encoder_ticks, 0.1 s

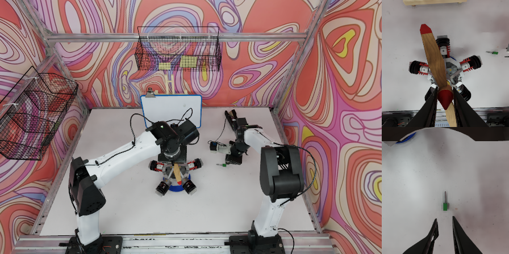R joints 4 107 72 -51 -15 -72, 349 -233 59, 6 27 -96, 98 -21 0, 24. L joints -52 111 109 -77 -14 -50, 282 7 189, 30 1 -95, -2 -100 -2, 25. Camera -124 -58 881, 64 0 -77, -1 -100 0
2097,3262,2869,1471,1875,1225,24,1452,3315,3287,1174,1890,1481,25

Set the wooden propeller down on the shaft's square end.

2097,3262,2869,1471,1875,1225,24,1452,3321,3288,1173,1894,1482,0
